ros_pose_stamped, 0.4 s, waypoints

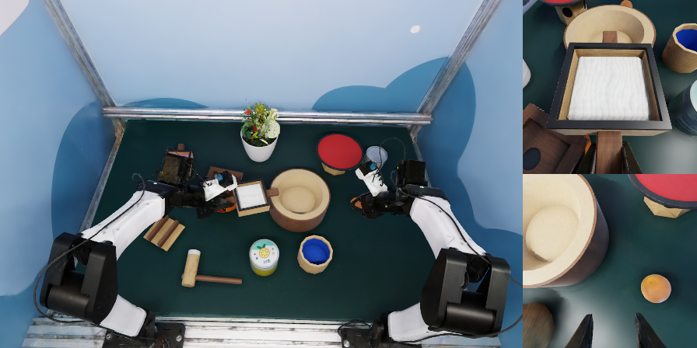R 359 -277 117, 42 42 -80, 51 -84 -17, 37. L 339 108 140, 24 -75 -62, -96 -27 -5, 20. Camera -80 7 901, 56 1 -83, 3 -100 1
right_pose: {position: {x: 0.3595, y: -0.2767, z: 0.1165}, orientation: {x: -0.921, y: -0.230, z: -0.269, w: 0.162}}
right_gripper: {position: 0.0369}
left_pose: {position: {x: 0.3388, y: 0.1080, z: 0.1404}, orientation: {x: 0.710, y: -0.552, z: 0.362, w: 0.245}}
left_gripper: {position: 0.0198}

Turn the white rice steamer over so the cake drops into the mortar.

right_pose: {position: {x: 0.3499, y: -0.2397, z: 0.1601}, orientation: {x: -0.890, y: -0.117, z: -0.349, w: 0.270}}
right_gripper: {position: 0.0360}
left_pose: {position: {x: 0.3054, y: 0.0873, z: 0.1568}, orientation: {x: 0.589, y: -0.666, z: 0.302, w: 0.345}}
left_gripper: {position: 0.0000}
